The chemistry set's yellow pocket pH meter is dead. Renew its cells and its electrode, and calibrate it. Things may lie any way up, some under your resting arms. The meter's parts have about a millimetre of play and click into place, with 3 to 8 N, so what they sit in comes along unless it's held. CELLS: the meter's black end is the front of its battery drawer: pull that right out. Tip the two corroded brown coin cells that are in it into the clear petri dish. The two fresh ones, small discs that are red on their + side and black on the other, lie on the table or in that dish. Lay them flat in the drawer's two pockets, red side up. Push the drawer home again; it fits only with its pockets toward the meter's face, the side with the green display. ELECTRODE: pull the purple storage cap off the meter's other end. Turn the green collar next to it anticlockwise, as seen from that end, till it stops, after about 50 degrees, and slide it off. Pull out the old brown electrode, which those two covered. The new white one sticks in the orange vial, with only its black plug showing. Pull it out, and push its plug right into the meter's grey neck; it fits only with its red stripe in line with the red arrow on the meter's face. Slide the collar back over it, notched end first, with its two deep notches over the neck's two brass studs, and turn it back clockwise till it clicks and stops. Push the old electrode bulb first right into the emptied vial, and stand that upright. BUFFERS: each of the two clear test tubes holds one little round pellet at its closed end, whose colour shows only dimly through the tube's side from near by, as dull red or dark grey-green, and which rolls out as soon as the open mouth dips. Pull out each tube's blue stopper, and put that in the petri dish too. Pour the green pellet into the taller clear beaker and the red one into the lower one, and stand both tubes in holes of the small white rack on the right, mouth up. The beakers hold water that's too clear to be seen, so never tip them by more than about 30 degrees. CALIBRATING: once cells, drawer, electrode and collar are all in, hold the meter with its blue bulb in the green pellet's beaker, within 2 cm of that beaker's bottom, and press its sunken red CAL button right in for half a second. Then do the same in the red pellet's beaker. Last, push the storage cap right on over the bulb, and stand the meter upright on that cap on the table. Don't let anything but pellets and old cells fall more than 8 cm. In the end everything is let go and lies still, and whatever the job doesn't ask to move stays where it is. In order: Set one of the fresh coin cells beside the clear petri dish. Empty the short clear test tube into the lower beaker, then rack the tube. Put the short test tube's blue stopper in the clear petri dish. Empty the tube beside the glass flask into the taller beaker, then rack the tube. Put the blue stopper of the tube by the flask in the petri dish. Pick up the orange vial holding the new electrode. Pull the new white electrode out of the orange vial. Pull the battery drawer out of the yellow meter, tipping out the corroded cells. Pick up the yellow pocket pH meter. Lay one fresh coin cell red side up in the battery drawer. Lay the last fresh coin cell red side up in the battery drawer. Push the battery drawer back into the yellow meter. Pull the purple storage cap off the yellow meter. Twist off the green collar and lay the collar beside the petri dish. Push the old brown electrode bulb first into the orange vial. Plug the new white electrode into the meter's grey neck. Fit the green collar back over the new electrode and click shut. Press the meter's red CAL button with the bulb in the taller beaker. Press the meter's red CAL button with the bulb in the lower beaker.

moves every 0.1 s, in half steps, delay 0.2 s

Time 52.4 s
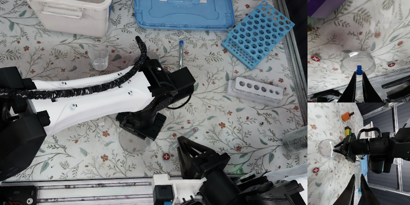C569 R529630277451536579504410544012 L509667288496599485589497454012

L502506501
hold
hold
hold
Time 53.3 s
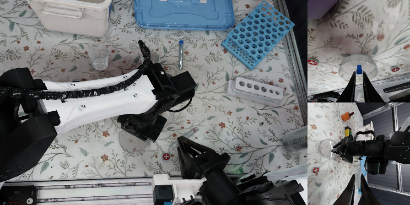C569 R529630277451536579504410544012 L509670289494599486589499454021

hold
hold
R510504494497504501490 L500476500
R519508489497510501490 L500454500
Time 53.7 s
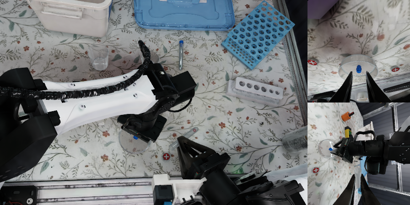C569 R529630277451536579504410544012 L509670289494599486589499454028

R524510487493520501490 L483440507498498499500
R529508492492532503490 L462434514496496498500
R525500512488540505490 L433438523491494496500
R519498529487544505490 L418438531488492492500
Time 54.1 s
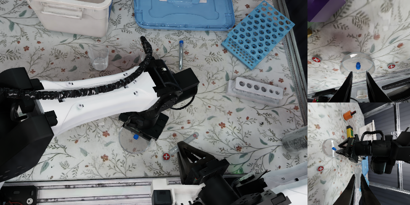C569 R530632274454538580505411545012 L509666289493599486589499454028

R515498537485542504490 L412446528485492490500
R500502549484538496490 L415450523485494490500
R488508561485534490490 L422452517487496489500
R480510564485530490490 L426450514487496489500
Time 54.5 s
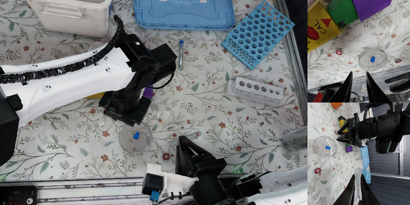C569 R530631279471539587518413545012 L498660295496598482592497460028

R468514564486522488490 L428442514494496490500
R463518566486516488490 L429438512500496491500
R463520573485514490490 L429436507504496491500
R465516547487506494490 L448450501504498493500
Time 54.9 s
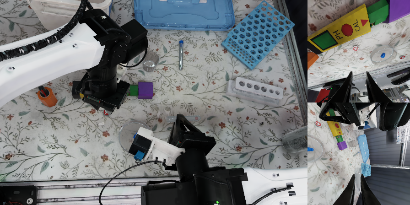C569 R529631291491543590524413544012 L487655301500598479594493465028

R464518549487502496490 L448454497511498496500
R465520556487504496490 L443456494518498500500
R469524576488510496490 L434450494524498501500
R469518554489504499490 L447454503522498500500
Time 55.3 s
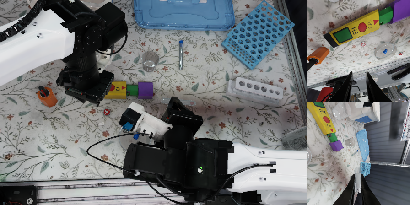C569 R527633302502546589524413544012 L479648302503598482594492468028

R469520554490502502490 L448460501522498500500
R474522561490504502490 L444468497521500502500
R475528577490508502490 L433468491526500502500
R476522557492502503490 L449468499524500501500
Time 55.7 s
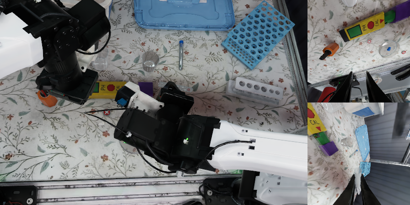C569 R526636312511548587524414544012 L472642301502600492595495469028

R476522557492500503490 L470478505519502498500
R479524565494502504490 L487490509509502500500
R480532581492504503490 L490500506
R481526560494502504490 L493498505
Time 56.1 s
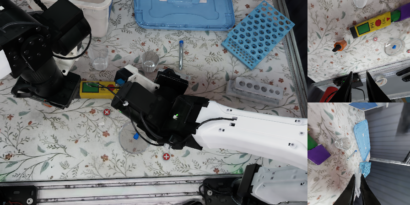C569 R526640322518549585524414545012 L465638299501600501595499469028

R479524556495500506490 L493498505
R480522555496498507490 L494498504
R482526558495500506490 L496498503
R487524554496500504490 L499496502
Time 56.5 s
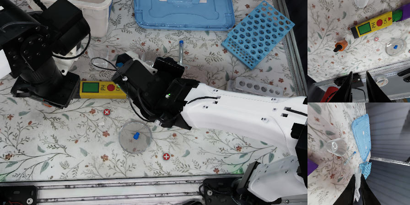C569 R527644332524550583524414545012 L464638299501600501595500469028

R482518545496498507490 L501494503
R479510530498496508490 L501496503
R479516516497494510490
R479520510496494509490
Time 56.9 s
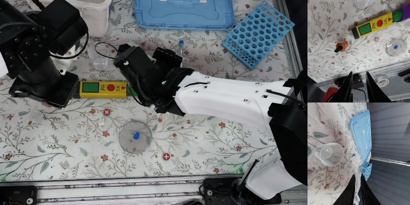C569 R528648340528550582524414544012 L464638300501600502595500468028

R481526506496494507490
R484532505495494506490
R487532505495494506490
R488534501495496506490
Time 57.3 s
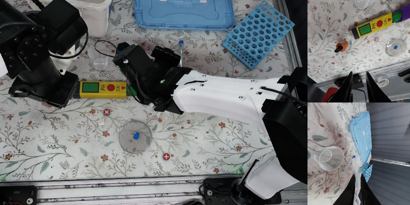C569 R527649341527550583525414544012 L464638300501600503595500468028

R491534500495496506490
R492532498494496504490
R495526497493496505490
R495522497493496505490
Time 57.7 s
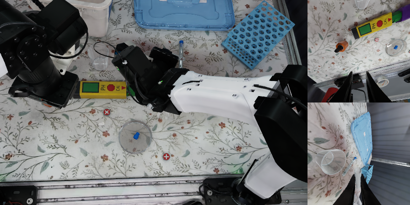C569 R526651342526549583525414543012 L464638300501600503595500468028

R495520497495496506490
R495520497495496506490
R495520497493496505490
R494516499496496504490
R496512500
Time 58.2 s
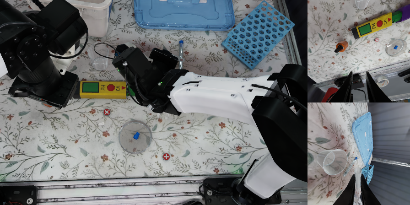C569 R526652341526550583526414544012 L464638300501600503595500468028

R498510499
R498504499
hold
hold
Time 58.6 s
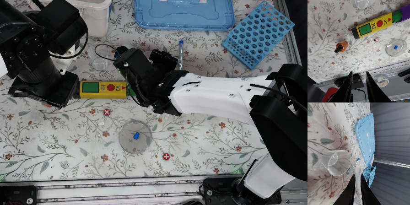C569 R526654341524552582527415546012 L464638300501600503595500468028

hold
R498496499497500487490
R495494497495500475490
R496492498494500463490
R501488498496500458490
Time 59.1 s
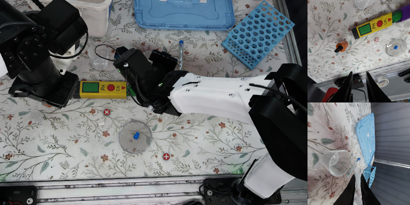C569 R526655341524553581525416547012 L464638300501600503595500468028

R505488494497500452490
R509490491495500446490
R508488493495502444490
R510484494495502442490
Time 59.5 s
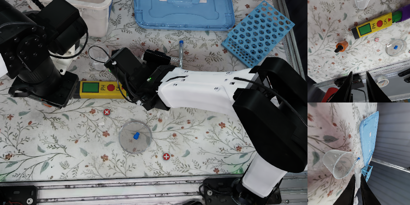C569 R524656342532551580512415551012 L464638300501600503595500468028

R512482495497500443490
R513482491497500443490
R512482490497500447490
R508478493499500453490
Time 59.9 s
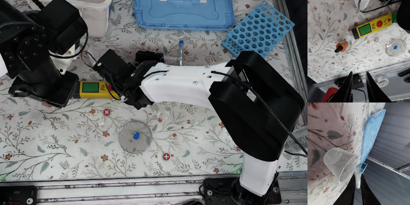C569 R524657342543546578493416554012 L464638300501600503595500468028

R510476494500500464490
R510476494502500474490
R508476493504500482490
R505478494505500485490
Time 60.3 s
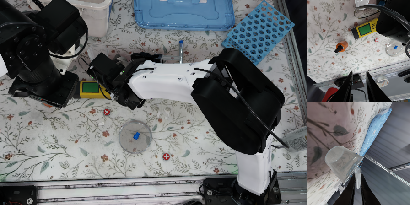C569 R524658342549541576480420556012 L464638300501600503595500468028

R504478496504498487490
R502478496506498487490
R502482496505498489490
R501486498502500492490
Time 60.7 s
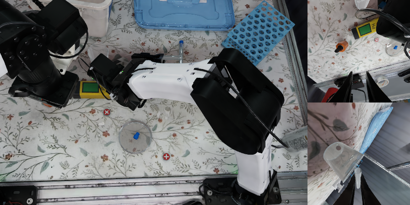C569 R524657342551539577478420556012 L464638300501600503595500468028

R500492500
R500496500
R503502499
R504506497
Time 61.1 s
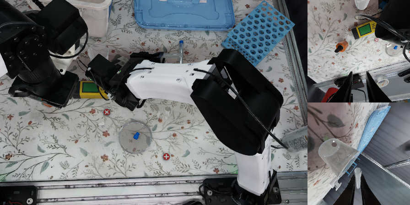C569 R524654342552536577474420554012 L464638300501600503595500468028

R503506499
R501506498
R501506498
R501504498
hold
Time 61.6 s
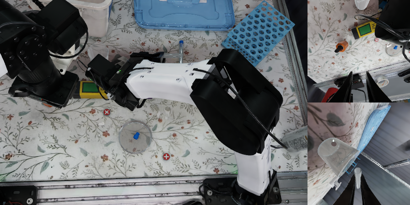C569 R524654342552536577474420555012 L464638300501600503595500468028

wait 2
R513482497505502507490
R524462496510506512490
R539448493522512524490
R547432495533516537490
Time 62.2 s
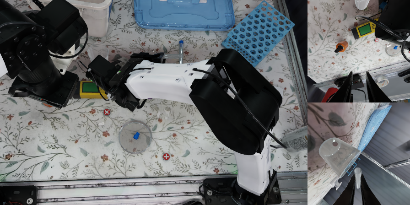C569 R525655341553536577474421555012 L464638300501600503595500468028

R556430495539518542490
R560434496542520546490
R556440499544522546490
R552440499546522547490
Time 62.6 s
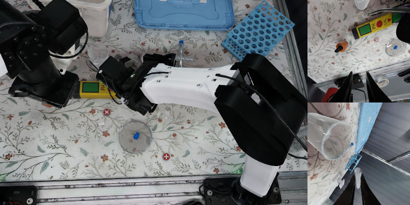C569 R532649338553535578487413548012 L464638300501600503595500468028

R552444499548522548490
R555446496548522548490
R555448496548522548490
R554450495549522549490
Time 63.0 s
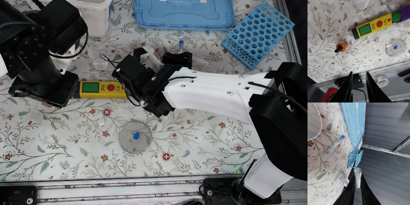C569 R542643336554531578507406533012 L464638300501600503595500468028

R554454495549522549490
R555456496549522549490
R555458496548522551490
R553460497548522551490
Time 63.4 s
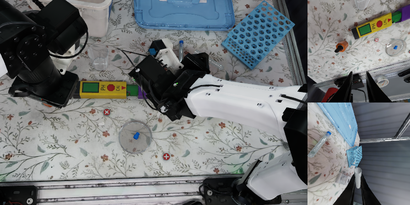C569 R551639333556528578528405514012 L464638300501600503595500468028

R553462497551522550490
R554466495549522549490
R554470495549522549490
R554470495551522550490
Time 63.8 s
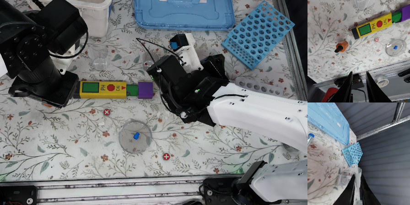C569 R560636331559525577546412494012 L464638300501600503595500468028

R551472496551520550490
R552474495551520550490
R551476496553520551490
R550478498552520553490
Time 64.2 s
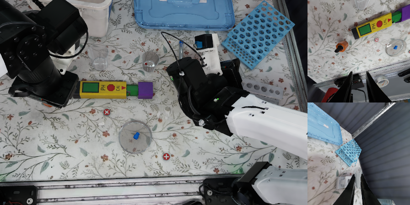C569 R569636328562523575560424473012 L464638300501600503595500468028

R548484497552518553490
R547486499552516553490
R545492500551514554490
R543494503551512554490
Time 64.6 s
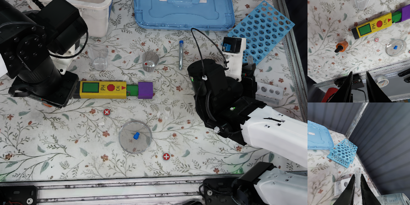C569 R579635325567520571567443452012 L464638300501600503595500469028

R540496504551512554490
R540500504552510553490
R535502506549508549490
R528504507547506546490
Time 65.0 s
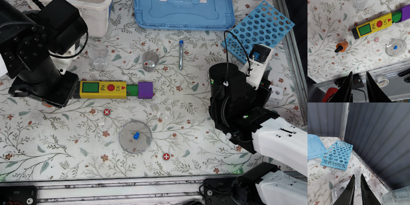C569 R588637323571520567570464438012 L464638300501600503595500469028

R516498512541502538490
R504498515535498529490
R496500518527496522490
R493502519521494515490
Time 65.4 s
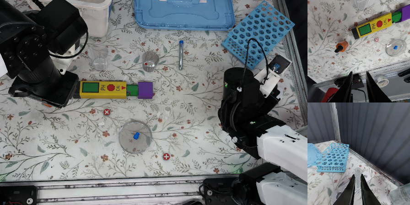C569 R595641321573522565568487428012 L464638300501600503595500469028

R493502519518494513490
R494502517516494512490
R492500516517496511490
R492500516517496511490
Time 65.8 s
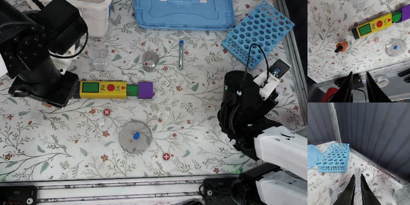C569 R595644321572522565568491428012 L464638300501600503595500469028

R493496514515496510490
R496486513517496511490
R496482513517496511490
R494484513515496510490
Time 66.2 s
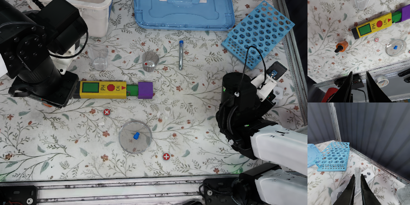C569 R595646321572522565568492427012 L464638300501600503595500469028

R494486513513496509490
R494486513513496509490
R495486511512496508490
R496490509510496507490
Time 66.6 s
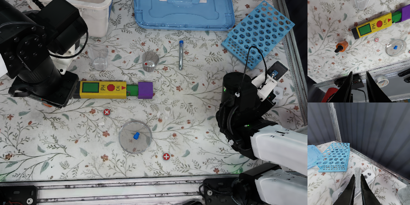C569 R595646322572522566569494427012 L464638300501600503595500469028

R497492505506498505490
R499498502
R500500500
R502500501
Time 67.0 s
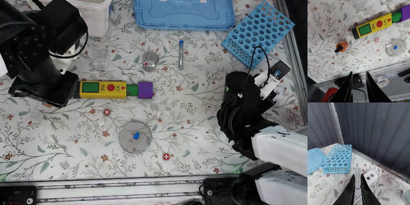C569 R594644323570521568570500428012 L464638300501600503595500469028

hold
R502512501
R500524500
R500534500
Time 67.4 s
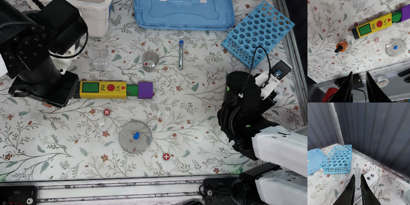C569 R594644323570521568570501428012 L464638300501600503595500469028

R503536499
R501518503
R500514504
R500512504
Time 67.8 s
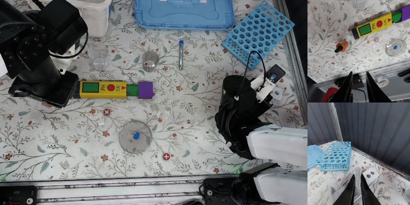C569 R595650322570523568570498428012 L464638300501600503595500469028

R501520503
R502512501
R499508502
R499510502
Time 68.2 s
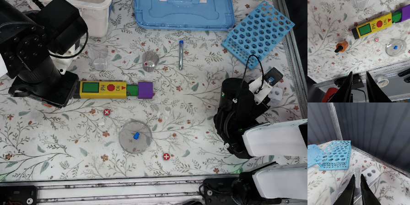C569 R595653323570522568570500428012 L464638300501600503595500469028

R500518500
R500520500
R500510500
hold
